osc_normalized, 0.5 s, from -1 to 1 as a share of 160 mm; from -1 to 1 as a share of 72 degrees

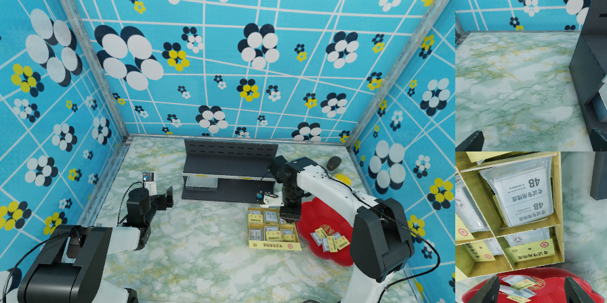R 310 -187 86, -2 -19 -98, 98 -21 2, 57. L 388 304 82, 92 2 -40, 3 -100 1, 93. Camera -51 45 797, 67 0 -74, 3 -100 3

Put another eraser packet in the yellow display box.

[-0.102, -0.337, 0.008, -0.012, -0.068, -0.545, -0.21, 0.000, 0.000, 0.000, 0.000, 0.000, 0.000, -1.00]
